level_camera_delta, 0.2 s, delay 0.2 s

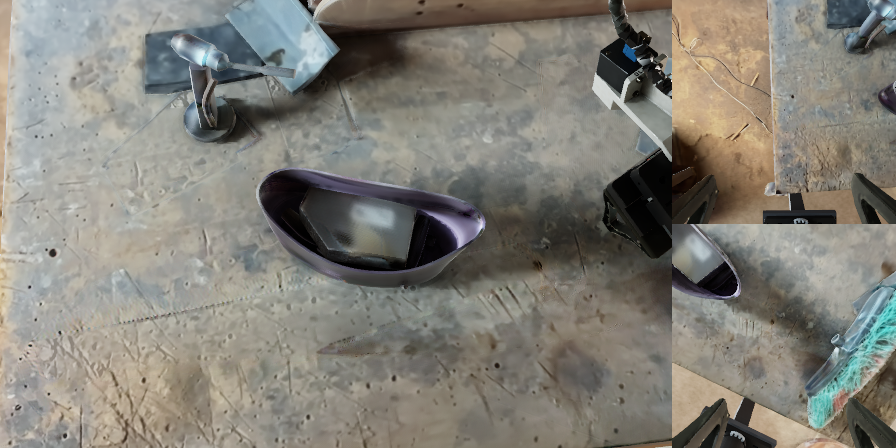R 241 628 302, -15 96 26, 81 -3 58, 84. L -348 561 250, -3 89 45, 100 0 8, 93. Camera 859, -2 92 40, 100 2 0

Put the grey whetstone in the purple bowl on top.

R537480497512521510499 L500500500
